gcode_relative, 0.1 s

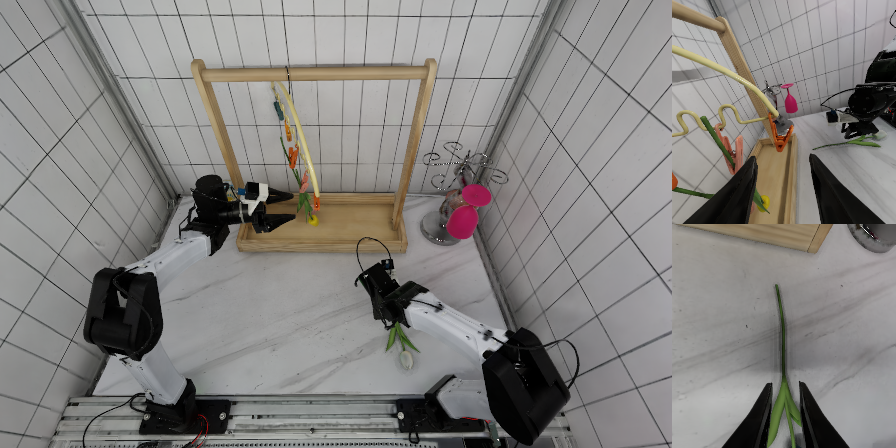R 256 -213 76, 47 -19 -86, -2 -98 20, 25. L 405 59 307, 15 -99 -1, -94 -14 -31, 53. Camera -134 -53 879, 64 0 -76, -1 -100 0

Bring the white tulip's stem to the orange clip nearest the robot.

T1 G91 G1 X1.0 Y-2.2 Z-7.7 A0.0 B0.1 C0.1 S23.6
T2 G91 G1 X0.0 Y0.0 Z0.0 A0.0 B0.0 C0.0 S53.7
